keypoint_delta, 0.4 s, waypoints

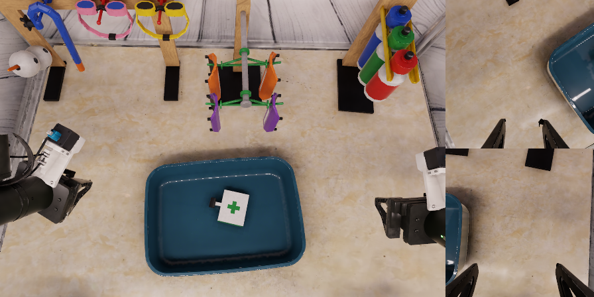R 327 536 90, -5 85 52, 100 1 7, 87. L -274 549 132, 24 87 43, 88 -1 -48, 42. Camera 754, 0 94 34, 100 0 0

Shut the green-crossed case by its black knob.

R500500500496500499505500500 L482490478486496529466496503
